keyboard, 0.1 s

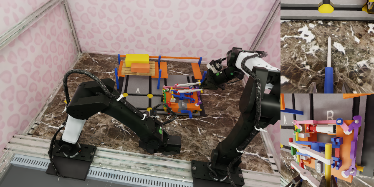R 301 592 586, -51 82 27, 84 54 -3, 7. L 55 713 407, 6 72 69, 100 -3 -5, 36. Camera 746, 0 74 67, 100 0 0

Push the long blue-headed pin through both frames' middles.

R> x7 L> f2 w2 x1
